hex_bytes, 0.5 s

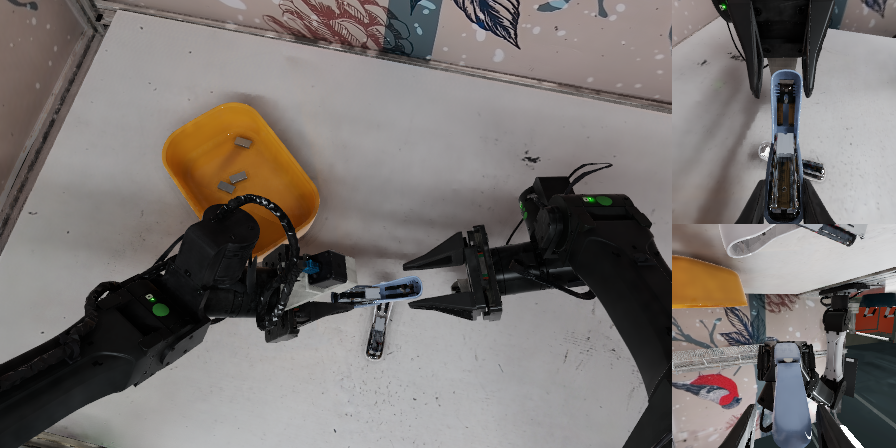R 100 610 156, -97 24 -10, 9 -3 -100, 44. L 8 628 146, 86 50 8, 9 0 -100, 27. Camera 760, 0 93 36, 100 0 0

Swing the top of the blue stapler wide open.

79E7F06A481FC3F7D586C7D281C81B98281D714FFF
